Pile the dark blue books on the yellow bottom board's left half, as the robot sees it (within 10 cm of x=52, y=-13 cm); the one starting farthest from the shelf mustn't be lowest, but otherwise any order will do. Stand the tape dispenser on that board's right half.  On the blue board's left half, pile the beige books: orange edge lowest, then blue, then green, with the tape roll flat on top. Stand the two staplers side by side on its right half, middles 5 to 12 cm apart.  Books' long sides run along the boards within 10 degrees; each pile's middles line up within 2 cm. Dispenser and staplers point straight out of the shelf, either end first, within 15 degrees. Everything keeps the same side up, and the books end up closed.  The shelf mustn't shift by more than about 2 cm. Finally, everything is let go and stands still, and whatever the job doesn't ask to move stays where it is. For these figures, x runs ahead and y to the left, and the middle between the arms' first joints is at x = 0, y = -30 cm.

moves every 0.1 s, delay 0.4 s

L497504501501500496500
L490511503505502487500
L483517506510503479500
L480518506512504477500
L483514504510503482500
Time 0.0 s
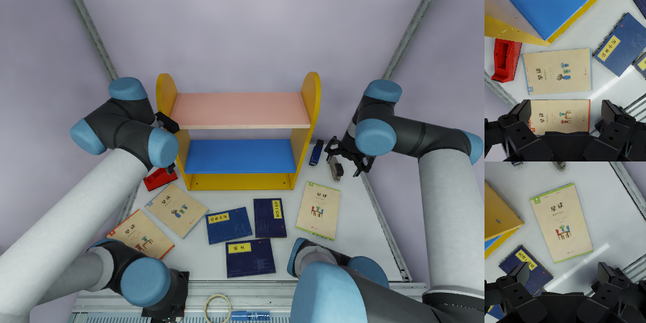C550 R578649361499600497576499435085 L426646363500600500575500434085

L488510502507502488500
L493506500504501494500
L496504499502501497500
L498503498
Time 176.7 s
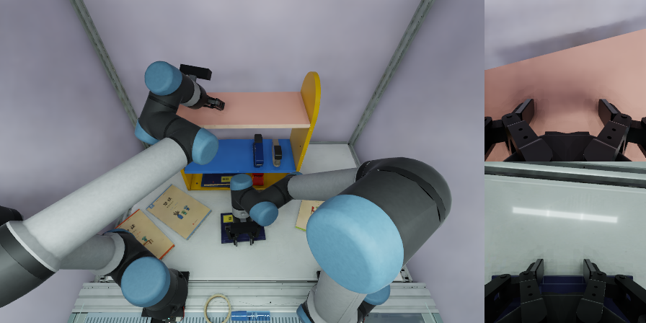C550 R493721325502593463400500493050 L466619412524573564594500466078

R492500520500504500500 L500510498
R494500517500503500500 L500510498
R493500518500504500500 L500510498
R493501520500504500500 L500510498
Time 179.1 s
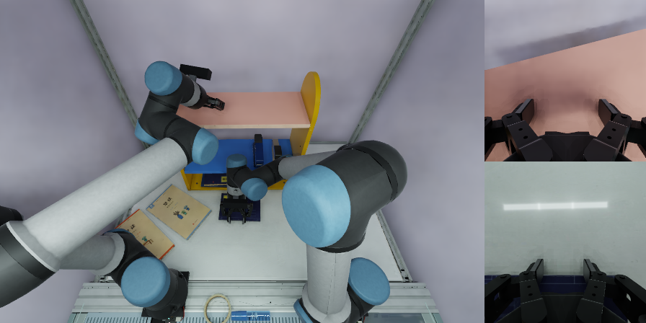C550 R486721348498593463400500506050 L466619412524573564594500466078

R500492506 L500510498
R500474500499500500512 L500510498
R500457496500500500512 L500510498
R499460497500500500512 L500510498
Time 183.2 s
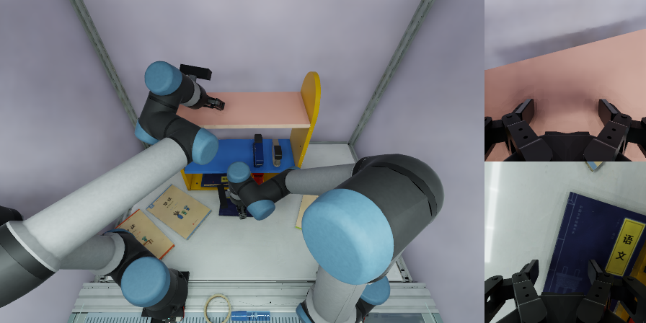C550 R491715359500600509487491599062 L466619412524573564594500466078

R505498501506519503500 L500510498
R504499500504514502500 L500510498
R503500499503508501500 L500510498
R503500499501505501500 L500510498
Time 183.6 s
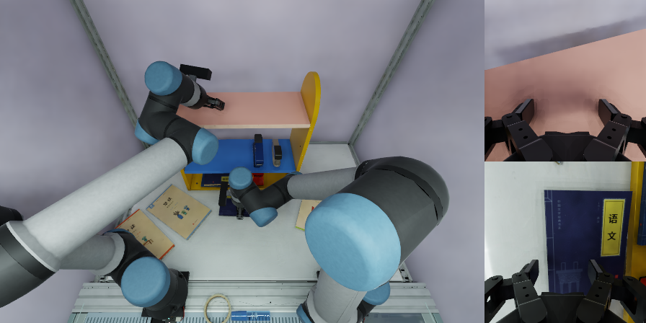C550 R492714360500599517513483598062 L466619412524573564594500466078

R502501499 L500510498
R502501498 L500510498
R502501499 L500510498
R502501499 L500510498
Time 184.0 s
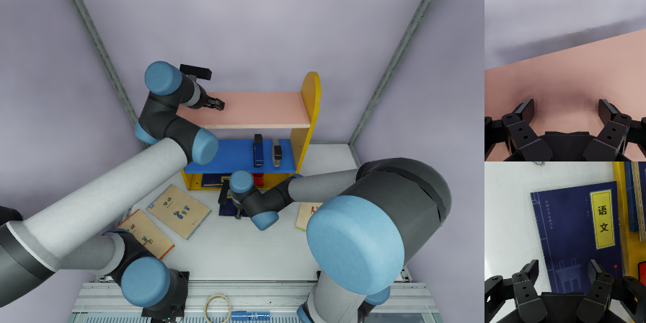C550 R492713360500598521524480595062 L466619412524573564594500466078

L500510498
L500510498
L500510498
L500510498
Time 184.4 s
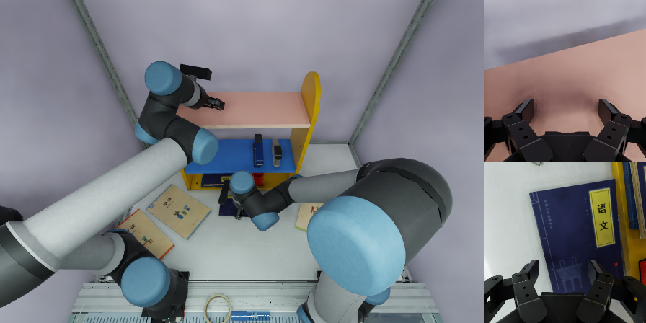C550 R493713360500598521525480595062 L466619412524573564594500466078

L500510498
R498505501 L500510498
R496510501 L500510498
R495514501 L500510498
R496517501 L500510498
R497518500 L500510498
R498517500 L500510498
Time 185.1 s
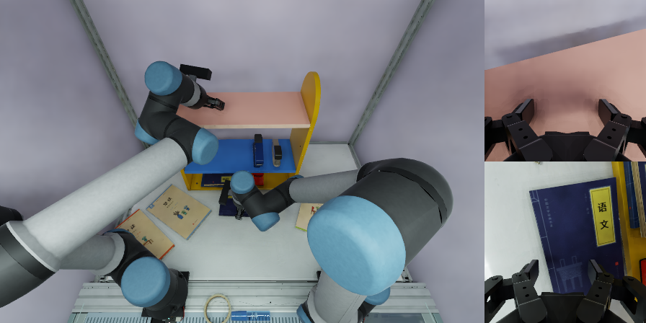C550 R493714360500598521525480595062 L466619412524573564594500466078

R499517499 L500510498
R499516499 L500510498
R499514499 L500510498
R500511501 L500510498
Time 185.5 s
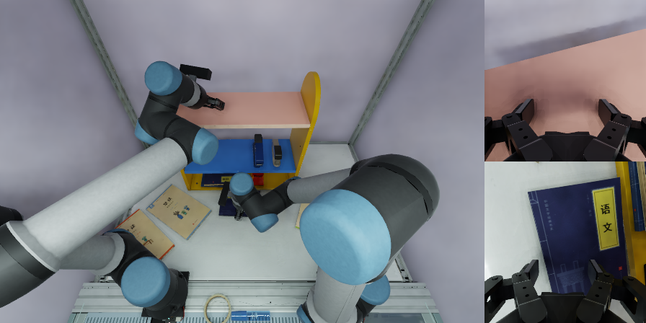C550 R492717360499598521525480595062 L466619412524573564594500466078

R500508503 L500510498
R500506504 L500510498
R501505506 L500510498
R500503507 L500510498
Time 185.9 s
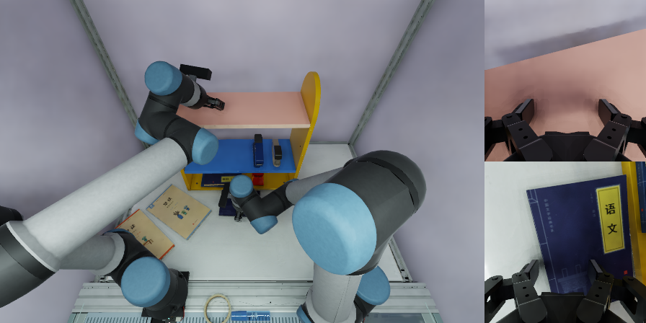C550 R492721360499598521525480595062 L466619412524573564594500466078

R500502507 L500510498
R500501507 L500510498
R500501506 L500510498
R500501505 L500510498
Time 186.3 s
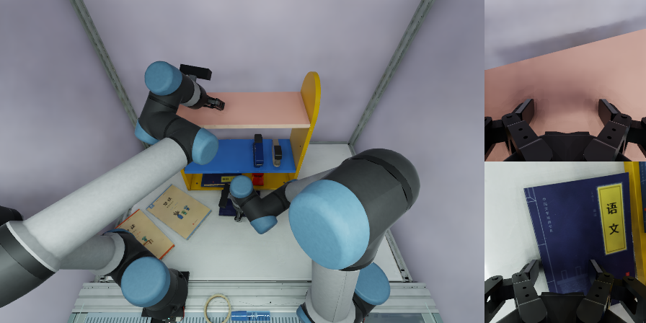C550 R492722361500598521525480595062 L466619412524573564594500466078

R501501505 L500510498
R501501505 L500510498
R502501504 L500510498
R502501504 L500510498
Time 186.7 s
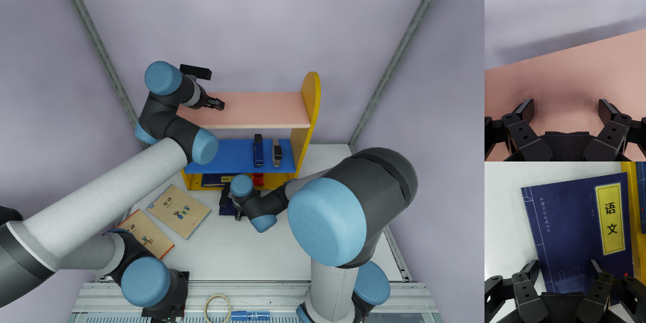C550 R492722362500598521525480595062 L466619412524573564594500466078

R502501504 L500510498
R502501504 L500510498
R503500504 L500510498
R503500504 L500510498
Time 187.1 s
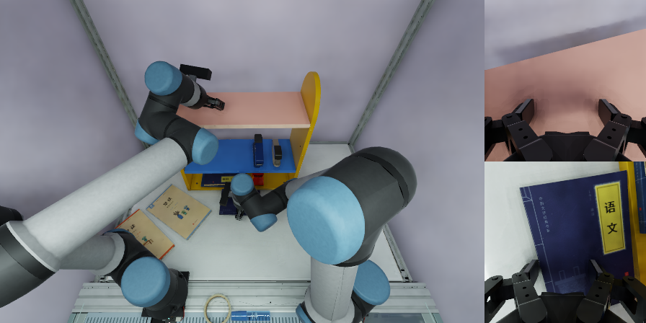C550 R493722363500598520525480595062 L466619412524573564594500466078

R502500503 L500510498
R501500504 L500510498
R501499504 L500510498
R501499504 L500510498
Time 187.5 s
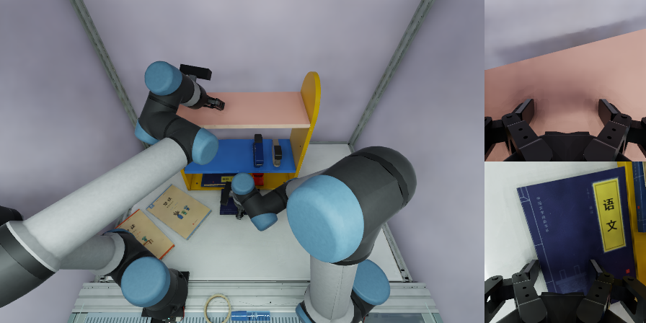C550 R493722364500598520525480595062 L466619412524573564594500466078

R501499504 L500510498
R501499504 L500510498
R501499504 L500510498
R501499504 L500510498
R501499504 L500510498
R501499504 L500510498
R501499504 L500510498
R501499504 L500510498
R501499505 L500510498
R501500505 L500510498
R501498505 L500510498
R501497505 L500510498
R501495505 L500510498
R501493506 L500510498
R501492506501499504500 L500510498
R501491506502498509500 L500510498
R501491506502497515500 L500510498
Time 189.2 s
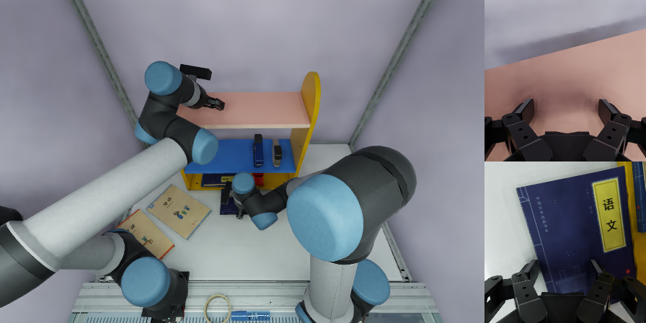C550 R493722364499598520524481595062 L466619412524573564594500466078

R501492506502497519500 L500510498
R501492506502496522500 L500510498
R500492506502496524500 L500510498
R500492506502494524500 L500510498
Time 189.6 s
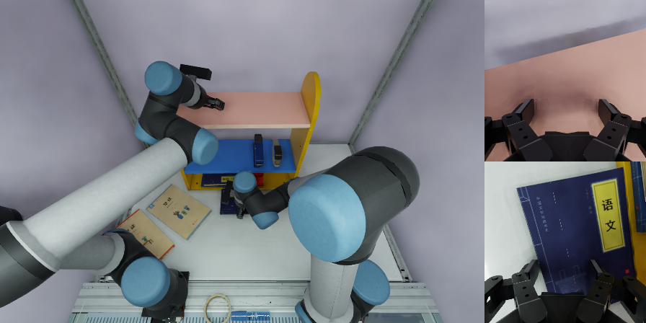C550 R494721364495598519524483596062 L466619412524573564594500466078

R499492506503492524500 L500510498
R496491506505489522500 L500510498
R494492506506486521500 L500510498
R491491506508483514500 L500510498
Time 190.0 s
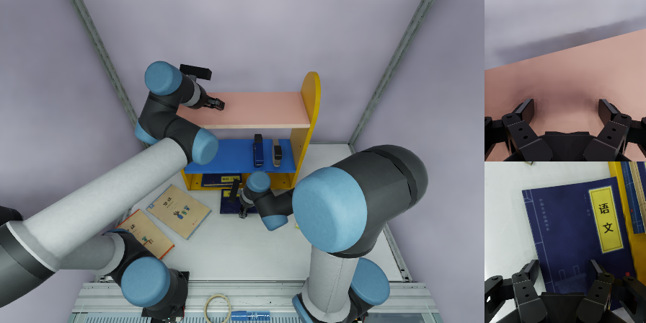C550 R494721364477596518523487596062 L466619412524573564594500466078

R489491505510481508500 L500510498
R491489504513483503500 L500510498
R492489503517486500500 L500510498
R495488502521491499500 L500510498
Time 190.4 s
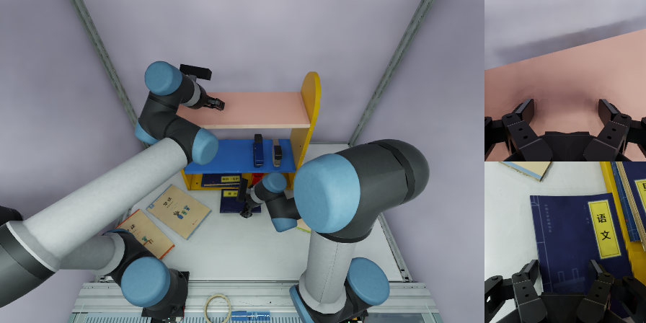C550 R493719365458589518515488598062 L466619412524573564594500466078

R496487501525495499500 L500510498
R498487500527498500500 L500510498
R498487499529499500500 L500510498
R499486499530500501500 L500510498
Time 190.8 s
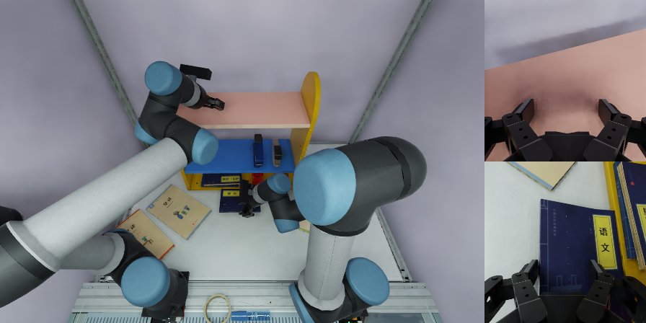C550 R491717365454586521502478598062 L466619412524573564594500466078

R499486498530500501500 L500510498
R500485498530500501500 L500510498
R500485497530500500500 L500510498
R500485497530500500500 L500510498
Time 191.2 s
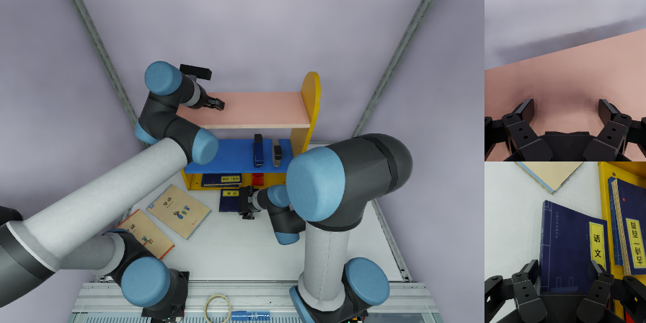C550 R490715364453580538500457590062 L466619412524573564594500466078

R501486497530501500500 L500510498
R501487496529501500500 L500510498
R501488496528501500500 L500510498
R501490497525500500500 L500510498
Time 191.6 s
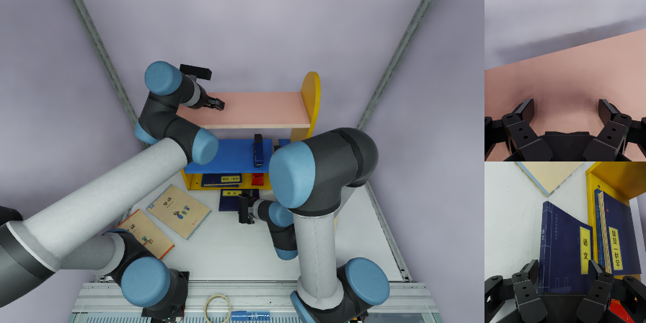C550 R490712364453568556500436577062 L466619412524573564594500466078

R500492499524500500500 L500510498
R502496501517500500500 L500510498
R503500502512500500500 L500510498
R504502502506500500500 L500510498
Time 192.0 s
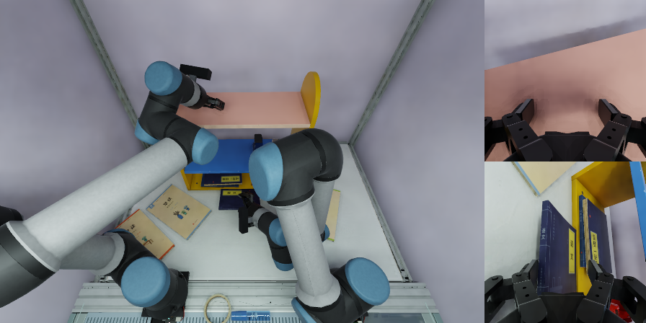C550 R490709364453553571500420560062 L466619412524573564594500466078

R505504503503500500500 L500510498
R505504503 L500510498
R505504503 L500510498
R504504502 L500510498
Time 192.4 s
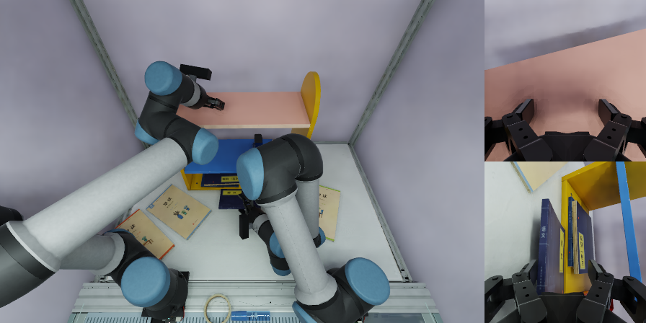C550 R491708364453543578500412548062 L466619412524573564594500466078

R504504502 L500510498
R504504501 L500510498
R504504501 L500510498
R503503501 L500510498
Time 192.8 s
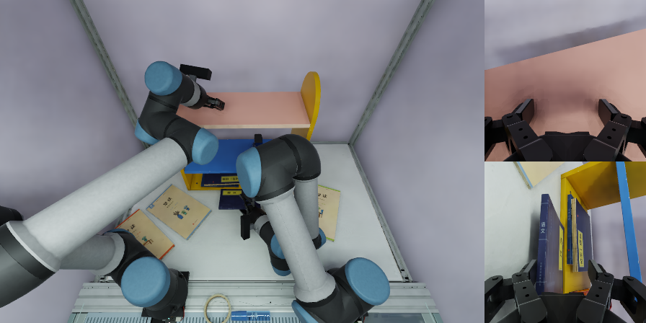C550 R492708365453542578500412547062 L466619412524573564594500466078

R503503501 L500510498
R503503501 L500510498
R503503500 L500510498
R502504499500500500487 L500510498
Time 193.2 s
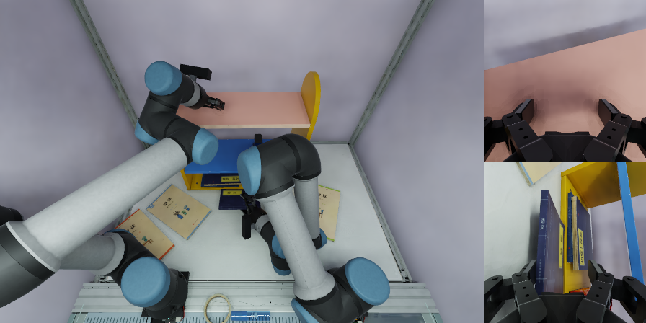C550 R493709365453541578500412547062 L466619412524573564594500466078

R502504498500500500487 L500510498
R501505498500500500487 L500510498
R501505498 L500510498
R500504498500500500494 L500510498
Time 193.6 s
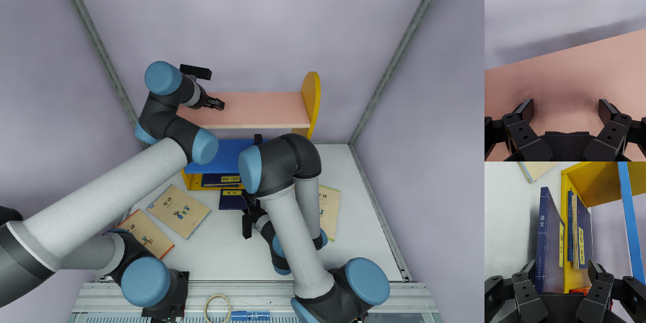C550 R493710366453541578500412547062 L466619412524573564594500466078

R500503498 L500510498
R500502498 L500510498
R500501499500500500460 L500510498
R499501499499500500460 L500510498
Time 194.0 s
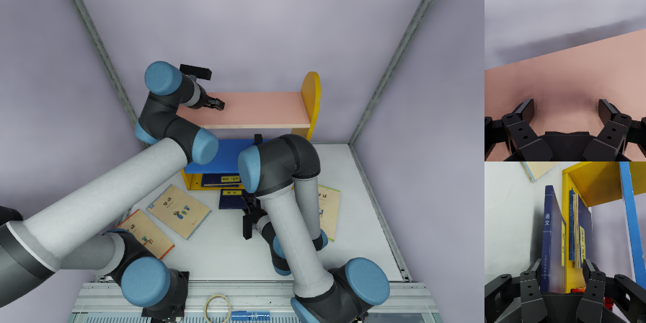C550 R494711365453541578500412547049 L466619412524573564594500466078

R499501499499500500460 L500510498
L500510498
R500500499500500500460 L500510498
R500499500500500501473 L500510498
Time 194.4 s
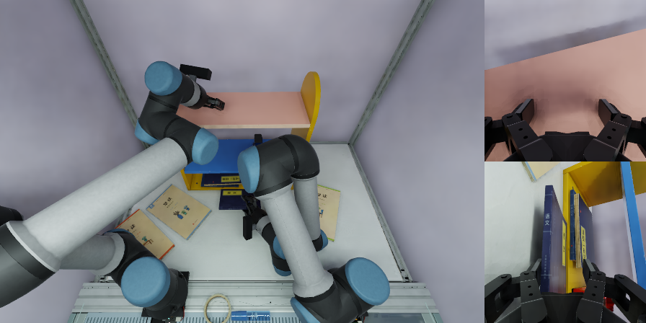C550 R494711365453541578500411547049 L466619412524573564594500466078

R500499500500500501487 L500510498
R500499500500500500488 L500510498
R500499500500500500488 L500510498
R500500500500500500488 L500510498
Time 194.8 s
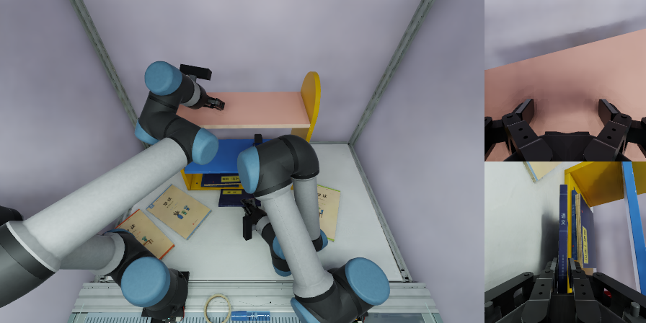C550 R494711365453542578500412547012 L466619412524573564594500466078

L500510498
L500510498
L500510498
L500510498
L500510498
L500510498
L500510498
L500510498
L500510498
L500510498
L500510498
L500510498
R500495495 L500510498
R500491491 L500510498
R490481488 L500510498
R479473486 L500510498
R464463486 L500510498
